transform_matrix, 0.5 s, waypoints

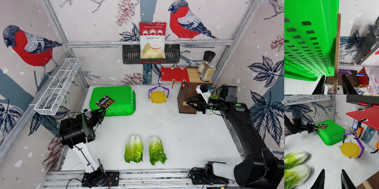R 317 -197 306, 45 83 -33, 87 -49 -6, 28. L 410 341 100, 87 -48 -11, 10 -5 99, 27. Camera -130 67 884, 66 0 -75, -2 -100 -1
right matrix: 0.213 0.868 0.448 0.317 0.256 -0.492 0.832 -0.197 0.943 -0.063 -0.327 0.306; gripper: 0.028
left matrix: 0.482 0.100 0.871 0.410 0.876 -0.050 -0.479 0.341 -0.005 0.994 -0.111 0.100; gripper: 0.027

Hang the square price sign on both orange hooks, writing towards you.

right matrix: 0.213 0.869 0.447 0.316 0.255 -0.491 0.833 -0.197 0.943 -0.063 -0.326 0.307
left matrix: 0.477 0.098 0.873 0.411 0.879 -0.050 -0.474 0.342 -0.003 0.994 -0.110 0.100; gripper: 0.000
